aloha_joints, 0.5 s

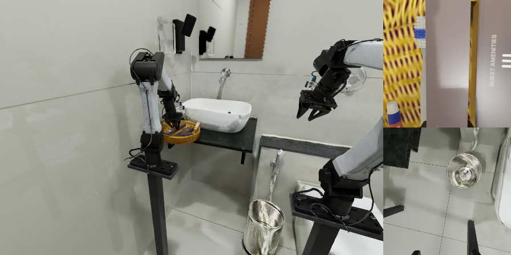R joints 14 63 70 -72 -7 8, 228 -231 225, 37 22 -90, 17 -97 -17, 39. L joints 14 90 52 -35 6 20, 315 369 53, 31 -3 -95, -12 -99 0, 27. Camera -502 -73 429, 86 36 -38, 39 -92 0
[0.249, 1.565, 0.905, -0.615, 0.112, 0.341, 0.29, 0.246, 1.108, 1.214, -1.249, -0.122, 0.132, 0.42]

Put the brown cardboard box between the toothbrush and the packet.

[0.249, 1.565, 0.889, -0.589, 0.119, 0.348, 0.27, 0.246, 1.108, 1.214, -1.249, -0.122, 0.132, 0.42]
